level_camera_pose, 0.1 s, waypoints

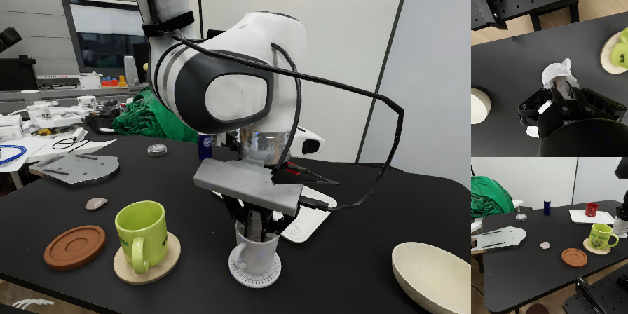R 46 313 320, 0 100 0, -89 0 45, 29. Camera 392, 1 43 90, 100 -3 0
R512578330500600500411500545029

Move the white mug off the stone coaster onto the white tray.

R511568330505600499402505521029
